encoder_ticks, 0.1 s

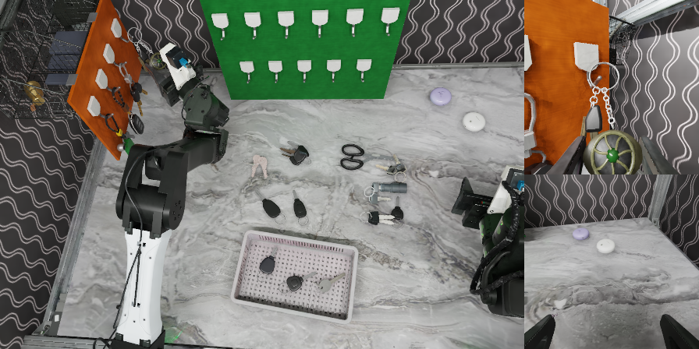R joints -2 90 14 57 6 5, 364 -343 88, 93 -16 -33, -18 -98 -4, 90. L joints -10 145 96 75 -56 21, 606 345 207, 62 74 26, 76 -64 -1, 47. Camera -3 -1 868, 44 13 -89, 7 -99 -11
2022,3070,2207,2695,2119,2102,90,1930,3701,3140,2906,1406,2292,47

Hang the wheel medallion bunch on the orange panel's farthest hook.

2022,3070,2207,2695,2119,2102,90,1937,3703,3140,2909,1404,2294,43
